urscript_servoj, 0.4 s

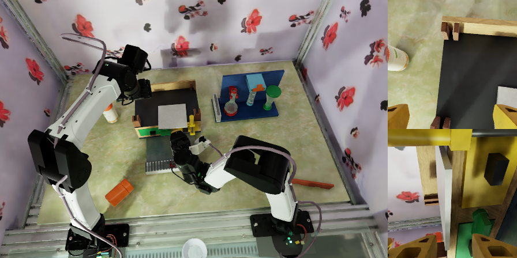R joints 62 114 42 59 44 98, 317 33 93, 94 27 -18, -17 -6 -98, 25. L joints -25 108 107 -62 -17 -28, 433 165 206, 50 11 -86, 15 -99 -4, 64. Camera -117 -19 841, 52 -2 -85, -7 -100 -2
servoj([1.0762, 1.9837, 0.7290, 1.0262, 0.7763, 1.7159]) # right
rq_move(186) # right
servoj([-0.4407, 1.8864, 1.8607, -1.0817, -0.3054, -0.4882]) # left
rq_move(79) # left

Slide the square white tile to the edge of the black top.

servoj([1.0714, 1.9861, 0.7308, 1.0600, 0.7815, 1.7071]) # right
rq_move(185) # right
servoj([-0.3034, 1.6610, 1.1704, -0.2982, -0.5420, -0.5488]) # left
rq_move(52) # left
